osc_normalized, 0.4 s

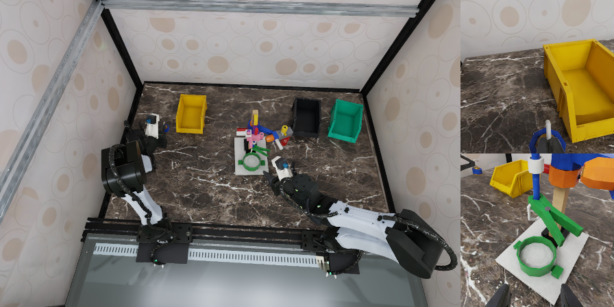R 229 -77 128, 73 59 -35, 63 -78 1, 42. L 417 367 99, 93 -20 -30, -21 -98 -1, 3. Camera -156 48 978, 46 3 -89, 5 -100 0

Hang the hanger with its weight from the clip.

[0.000, 0.000, 0.000, 0.000, 0.000, 0.000, 0.10, -0.086, -0.226, 0.003, -0.038, -0.012, -0.228, 1.00]
